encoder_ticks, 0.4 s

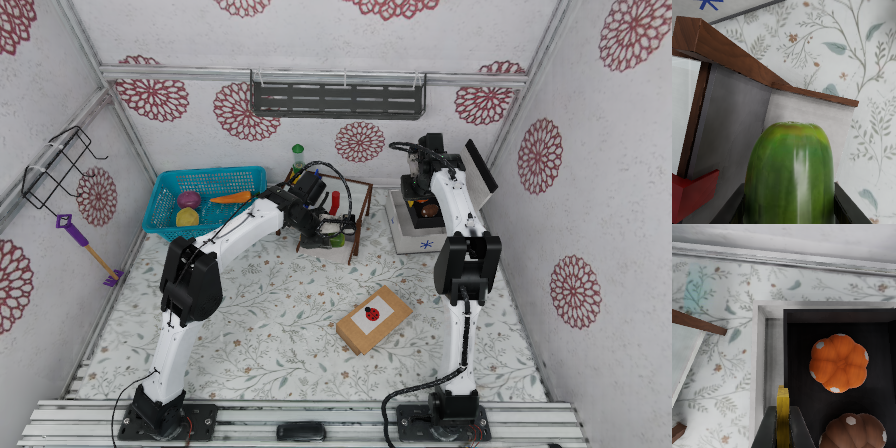R joints 1 131 131 -61 -3 -4, 559 -286 174, 51 6 -86, 11 -99 -1, 7. L joints -34 130 118 -51 14 56, 427 -42 129, 24 -45 -86, -96 2 -27, 47. Camera -147 -51 881, 64 -1 -77, 0 -100 2
2057,3540,3542,1357,2011,2000,7,1657,3523,3392,1467,2205,2682,47

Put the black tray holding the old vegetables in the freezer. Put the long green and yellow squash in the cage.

2053,3525,3514,1384,2019,2003,0,1657,3517,3385,1479,2218,2682,30
